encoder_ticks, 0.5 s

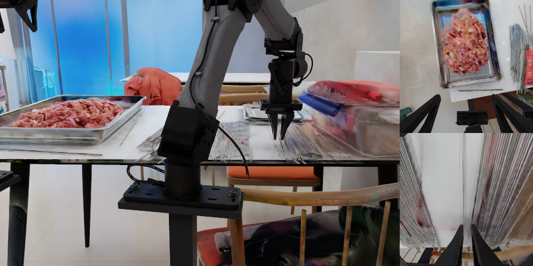R joints -28 119 89 -60 1 -34, 347 -409 30, 0 0 -100, 11 -99 0, 16. L joints 12 77 100 -85 7 11, 278 268 305, 47 -2 -88, -2 -100 1, 92. Camera -524 -353 262, 95 17 -26, 18 -98 0
1735,3398,3063,1365,2059,1658,16,2180,2925,3184,1086,2132,2175,92

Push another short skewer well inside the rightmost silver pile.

1747,3409,3089,1342,2055,1690,16,2180,2925,3184,1086,2132,2175,92
